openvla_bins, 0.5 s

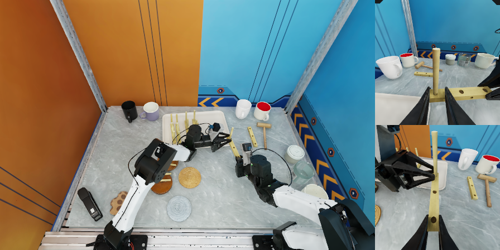R 236 153 887, -22 -35 91, 97 -19 16, 18. L 197 64 942, 98 -11 13, 17 75 -64, 28. Camera 874, 0 -65 -76

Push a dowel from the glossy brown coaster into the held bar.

128 127 128 127 129 128 0 103 133 124 125 113 142 78
